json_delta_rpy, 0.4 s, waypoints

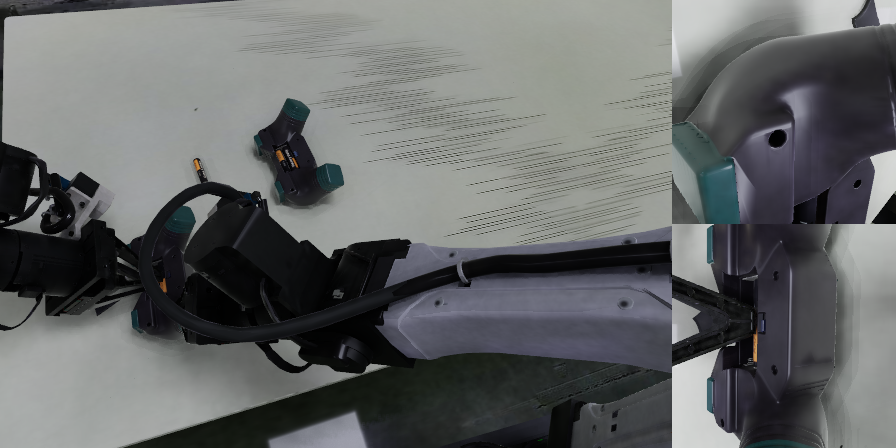R 246 23 60, 37 51 -77, 6 -84 -53, 37. L 304 76 36, 3 -72 -69, 2 -69 73, 12. Camera 56 -9 562, 46 -24 -86, -25 -96 14

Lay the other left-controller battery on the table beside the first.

{"right": {"position": {"x": 0.0, "y": 1.0, "z": 1.8}, "rotation": {"roll": 0.7, "pitch": -0.4, "yaw": 0.1}, "grip": 0.33}, "left": {"position": {"x": 0.6, "y": -8.6, "z": -0.1}, "rotation": {"roll": -3.2, "pitch": 0.7, "yaw": -0.8}, "grip": 0.12}}
